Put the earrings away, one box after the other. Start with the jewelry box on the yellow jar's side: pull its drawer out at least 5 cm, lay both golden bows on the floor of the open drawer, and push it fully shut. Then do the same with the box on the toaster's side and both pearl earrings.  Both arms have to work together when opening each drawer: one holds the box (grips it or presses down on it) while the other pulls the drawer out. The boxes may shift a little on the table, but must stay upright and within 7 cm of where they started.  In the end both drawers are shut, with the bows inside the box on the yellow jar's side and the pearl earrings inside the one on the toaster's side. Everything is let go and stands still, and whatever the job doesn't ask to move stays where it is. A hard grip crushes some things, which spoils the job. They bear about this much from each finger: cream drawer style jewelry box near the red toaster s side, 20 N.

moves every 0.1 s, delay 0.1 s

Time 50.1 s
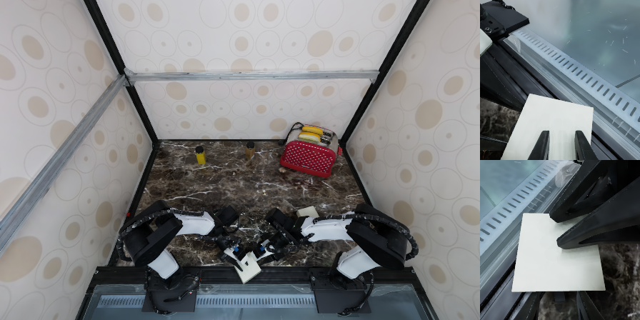C550 R515710301434564461449500586037 L501702295560555442431499428025

R505512501499503496500 L499503496
R505511501499503496500 L498503496
R505511501499503496500 L498503495
R505509501499503497500 L498503496
R503506501 L499502497
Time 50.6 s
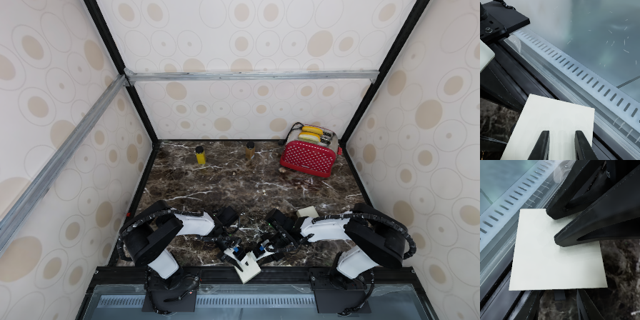C550 R516712301435565462451502587037 L501703294560555442431498428025

R501503501
hold
hold
hold
hold
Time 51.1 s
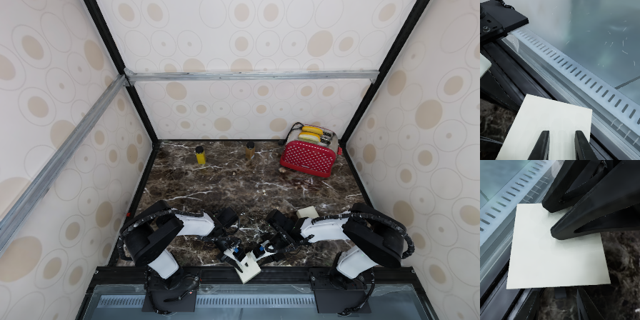C550 R516713301435566463452503588037 L501703294560555441431497428025

hold
R500500499500499500472 L496505500501499503500
R500500499500499500472 L492510501502497505500
R500500499500499500486 L492510501503497505500
L493509502503498505500
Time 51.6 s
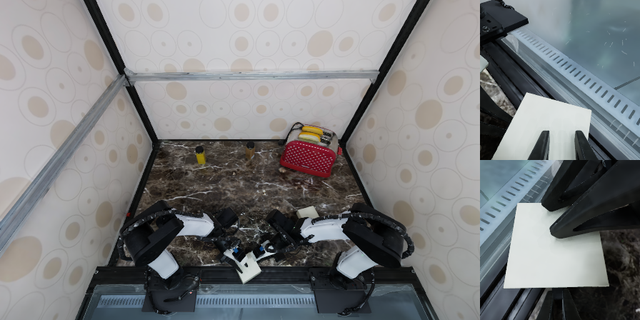C550 R516713301435566463452503588010 L501703293560554441432497427025

L494509502504499506500
L494509503504499506500
L494509503504499506500
L494509503504499506500
L494509503504499505500
L494508502503499505500
L495508502503499505500
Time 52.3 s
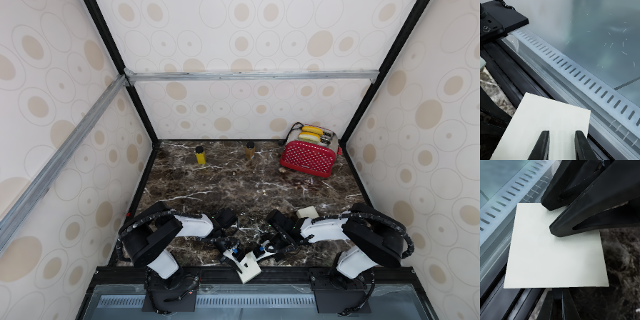C550 R516713301435566463452503588010 L500703293561554442432497427025

L495508502502499504500
L496507501502499504500
L496507501502499504500
L496507501502499504500
L496507501501500504500
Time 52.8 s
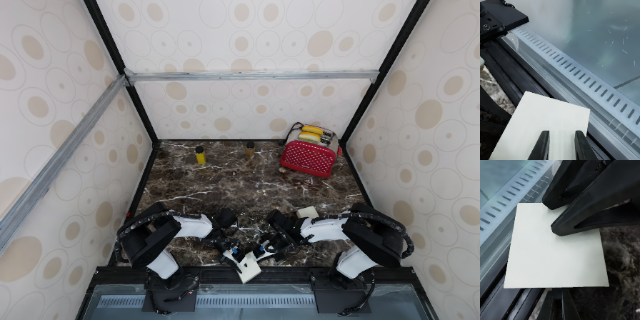C550 R516713301435566462452503588010 L500703293561555442432498426025

L497507501501500503500
L497507501501500503500
L497507501501500504500
L497507501501500503500
L497507501501500503500
L497507501501500503500
L497507501501500503500
R505500500500503500500 L497507501501500503500
R511500500500506500500 L497507501501500503500
R517500500500508500500 L497507501501500503500
R520500499500510500500 L497507501501500503500
R521500500499510499500 L497507501501500504500
R520500502499510499500 L496507501501500504500
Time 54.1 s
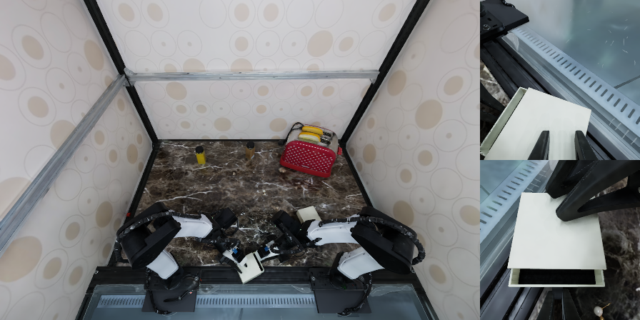C550 R521713301432566467458502591009 L500703293561555443432498426025

R521501503499510499500 L496507501501500504500
R522501504499509499500 L497507501501500504500
R522501505499509499500 L497507501501499504500
R521500505499509500500 L497507501501499503500
R513500504500506500500 L497507501501500503500
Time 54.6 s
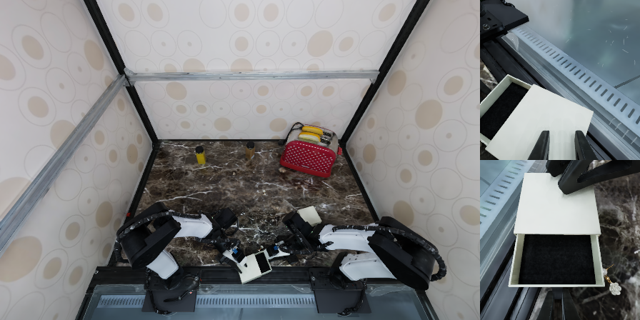C550 R530713302430566473467503594009 L500703293560555443432498426025

R506499503501504500500 L497507501501500503500
R501499503 L497507500501500503500
R501499503 L497507501501500503500
R501499503 L497507501501500503500
R501500503 L497507501501500503500
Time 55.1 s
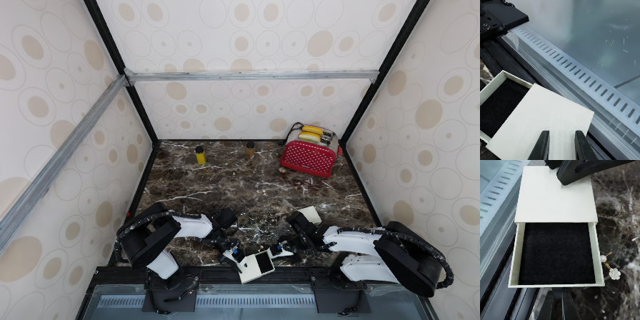C550 R532713302430566475470504595009 L500703293560555443432498426025

R500500502 L497507501501499503500
R500500502 L497507501501499503500
R499500503 L497507501501500503500
R499500503 L497507501501500503500
R499500503 L497507501501500503500
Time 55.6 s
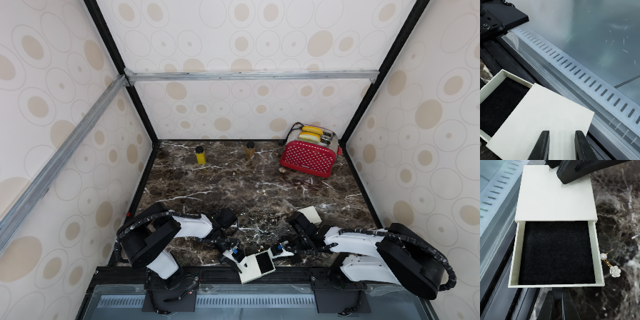C550 R532713302429566476471504596009 L500703293560555443432498426025

R499500503 L497507501501500503500
R499500503 L497507501501500503500
R499499503501501501527 L500501500499500500500
R499499503501501501527 L503496499498500498500
R500499501500500500515 L507490503500500495500
R502498498 L512484506502501492500
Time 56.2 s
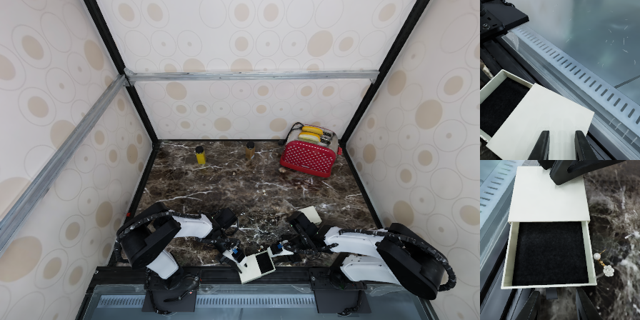C550 R532713303428566478472502596035 L500703293560555443432498426025

R504497498 L518476512505501488500
R505495498 L524469517508501485500
R505494499 L513465524506497486500
R504493498 L501462526503494488500
R504491498500497501500 L478463527497488492500
